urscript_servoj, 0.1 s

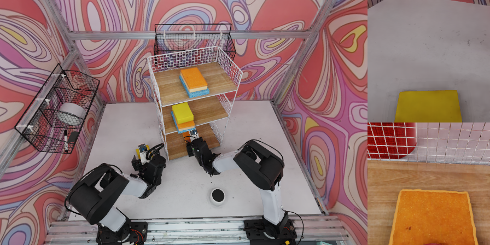R joints 44 119 55 36 25 10, 413 1 41, 86 26 -43, 30 -95 4, 46. L joints -36 91 19 39 -54 -27, 325 241 67, 87 38 -32, 40 -92 -1, 91. Camera -107 51 857, 62 -1 -78, -2 -100 0
servoj([0.7734, 2.0711, 0.9545, 0.6245, 0.4339, 0.1763]) # right
rq_move(127) # right
servoj([-0.6205, 1.5889, 0.3292, 0.6828, -0.9512, -0.4767]) # left
rq_move(1) # left

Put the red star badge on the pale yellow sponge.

servoj([0.7626, 2.0590, 0.9674, 0.6731, 0.4243, 0.1716]) # right
rq_move(172) # right
rq_move(0) # left
